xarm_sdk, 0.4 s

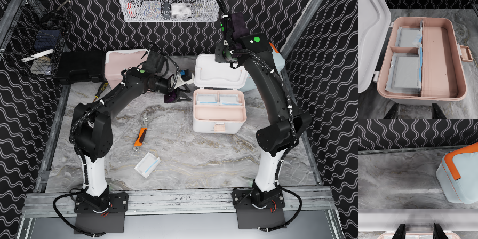R 482 -180 297, 65 -4 -76, -7 -100 0, 31. L 376 -35 187, -3 -84 -54, -100 3 0, 39. Camera -99 17 897, 46 -2 -89, -3 -100 1
right.set_servo_cartesian([482.0, -179.8, 297.3, 179.9, -40.4, -3.7])
right.set_gripper_position(271)
left.set_servo_cartesian([376.1, -35.1, 187.0, 180.0, -57.3, -91.7])
left.set_gripper_position(344)

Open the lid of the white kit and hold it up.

right.set_servo_cartesian([481.1, -178.6, 295.4, 180.4, -39.8, -3.2])
right.set_gripper_position(241)
left.set_servo_cartesian([374.8, -50.3, 182.9, 179.5, -57.7, -92.1])
left.set_gripper_position(345)
